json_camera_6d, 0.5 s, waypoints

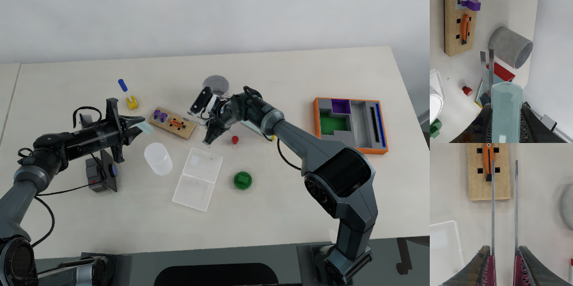R -9 -56 844, -37 14 92, 49 -81 32, 24. L -198 -50 742, 62 -31 72, 9 -88 -46, 22. Camera 860, -1 -39 -92
{"right": {"position": [-0.009, -0.056, 0.844], "rotation": [-0.788, -0.573, -0.227, 0.495, -0.808, 0.320], "gripper": 0.024}, "left": {"position": [-0.198, -0.050, 0.742], "rotation": [-0.777, -0.350, 0.523, 0.087, -0.883, -0.462], "gripper": 0.022}}

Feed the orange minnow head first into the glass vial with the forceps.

{"right": {"position": [-0.031, -0.056, 0.854], "rotation": [-0.829, -0.507, -0.238, 0.414, -0.840, 0.350], "gripper": 0.023}, "left": {"position": [-0.198, -0.050, 0.741], "rotation": [-0.777, -0.349, 0.524, 0.081, -0.881, -0.467], "gripper": 0.000}}
